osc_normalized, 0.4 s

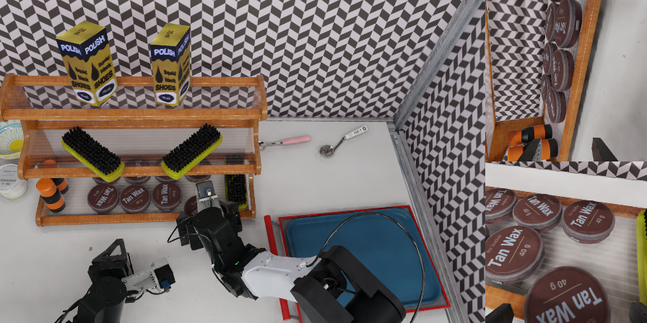R 434 -12 58, 83 24 -50, 27 -96 0, 87. L 334 154 75, 93 -5 -36, -36 -15 -92, 39. Camera 9 -3 895, 55 -11 -83, -6 -99 9

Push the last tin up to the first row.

[-0.112, -0.230, 0.210, 0.022, -0.098, -0.010, -0.88, 0.000, 0.000, 0.000, 0.000, 0.000, 0.000, 0.14]
